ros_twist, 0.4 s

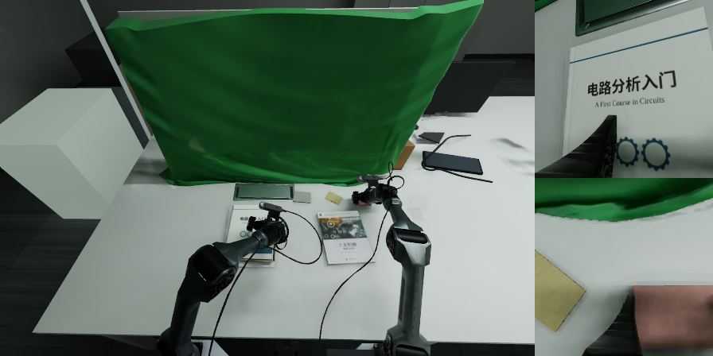R 595 -377 19, 50 3 -87, -1 -100 -4, 75. L 422 81 70, 57 23 -79, -8 -94 -32, 93. Camera -71 48 906, 67 2 -74, 1 -100 -1

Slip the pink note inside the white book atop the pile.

right_twist: {linear: {x: -0.164, y: 0.146, z: 0.029}, angular: {x: 0.00, y: 0.14, z: 0.10}}
right_gripper: {position: 0.068}
left_twist: {linear: {x: 0.001, y: 0.007, z: 0.025}, angular: {x: 0.00, y: 0.00, z: 0.00}}
left_gripper: {position: 0.093}
